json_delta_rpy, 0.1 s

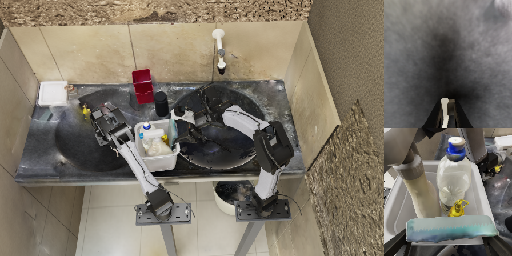R 267 130 180, -8 85 -51, 100 10 1, 86. L 436 470 -154, 32 15 -93, 46 -89 1, 16. Camera -437 95 1290, 54 -2 -84, -4 -100 0

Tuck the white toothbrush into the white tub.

{"right": {"position": {"x": 0.6, "y": -4.8, "z": 2.8}}, "left": {"position": {"x": -1.3, "y": 2.5, "z": 14.5}, "rotation": {"roll": 0.7, "pitch": -1.2, "yaw": -1.4}, "grip": 0.10}}
